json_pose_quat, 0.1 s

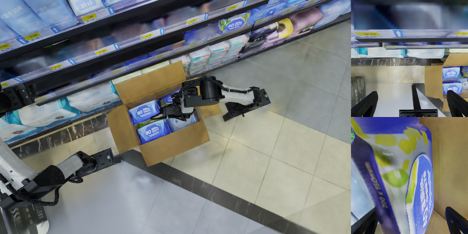R 180 -101 114, 57 -4 -82, 82 -7 57, 93. L 270 445 602, 45 -2 -89, -1 -100 2, 94. Camera -93 17 1251, 16 -6 -98, -36 -93 0
{"right": {"position": [0.180, -0.101, 0.114], "rotation": [0.217, 0.702, 0.647, 0.203], "gripper": 0.093}, "left": {"position": [0.270, 0.445, 0.602], "rotation": [0.009, 0.973, -0.002, 0.229], "gripper": 0.094}}

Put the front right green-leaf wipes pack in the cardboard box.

{"right": {"position": [0.155, -0.112, 0.164], "rotation": [0.207, 0.687, 0.675, 0.171], "gripper": 0.094}}
